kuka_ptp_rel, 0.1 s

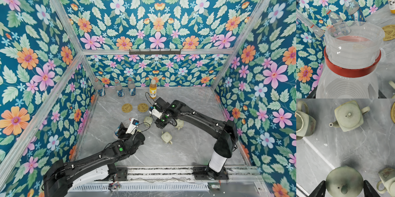R joints 48 104 94 -64 0 1, 264 -6 166, 17 20 -97, 75 -66 0, 52. L joints -57 53 27 -20 -66 -6, 243 214 184, 92 26 -29, 4 -81 -59, 61. Camera -107 71 888, 63 0 -78, -1 -100 -1

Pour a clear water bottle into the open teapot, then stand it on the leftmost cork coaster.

R: GRIP(40.7)
L: PTP_REL {A1 5.20, A2 4.37, A3 1.18, A4 8.62, A5 4.41, A6 1.50}
L: GRIP(45.9)
